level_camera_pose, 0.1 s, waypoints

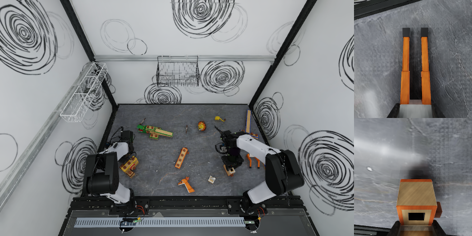R 314 833 312, 7 97 -25, 96 0 28, 31. L -350 859 397, -52 84 16, 30 0 95, 31. Camera 886, 0 77 64, 100 -1 0
R578708328507597475596500528031 L412715349448584516530500595031

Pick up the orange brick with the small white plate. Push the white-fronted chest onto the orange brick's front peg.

R578708328507596475596500528019 L412715349449584517531499595018
